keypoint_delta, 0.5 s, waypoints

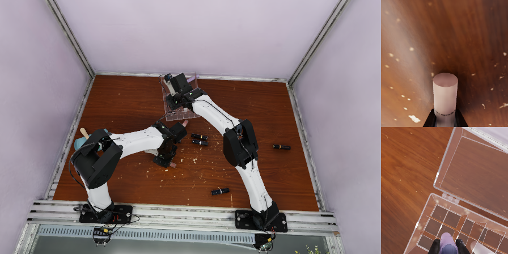R -71 781 609, -38 74 56, 83 0 56, 15. L -92 885 338, -1 100 -2, 42 2 91, 18. Camera 898, 1 86 51, 100 -2 0

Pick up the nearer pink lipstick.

R499516501503499504496499498 L500500500497500496502500505
